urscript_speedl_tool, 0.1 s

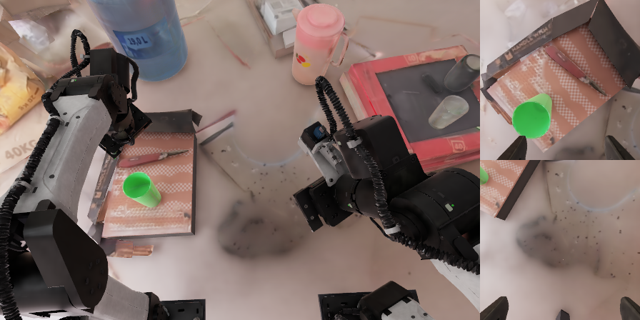R 120 499 165, -27 88 38, 84 3 54, 94. L -291 567 317, -30 93 23, 62 1 78, 64. Camera 911, -4 91 41, 100 5 0

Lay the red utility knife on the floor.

speedl(in_tool([-0.011, -0.116, 0.066, 0.19, 0.07, -0.33]), a=5) # right
rq_move(0) # right
speedl(in_tool([0.019, 0.058, 0.101, 0.26, -0.02, -0.58]), a=5) # left
rq_move(81) # left
